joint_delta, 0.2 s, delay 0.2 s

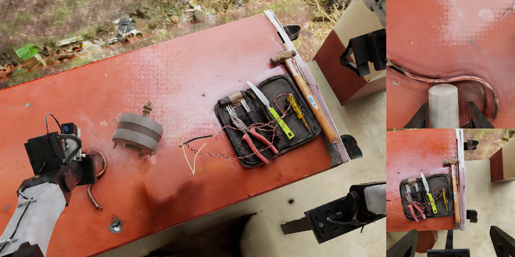R joints -13 78 97 -85 -6 -10, 272 -352 297, 43 2 -90, -1 -100 -2, 92. L joints -2 93 44 -16 5 11, 342 286 20, 42 -10 -90, -24 -97 0, 50. Camera 48 89 826, 34 -12 -93, -34 -94 0

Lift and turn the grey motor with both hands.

R524523495530478542486 L505454540446508508501
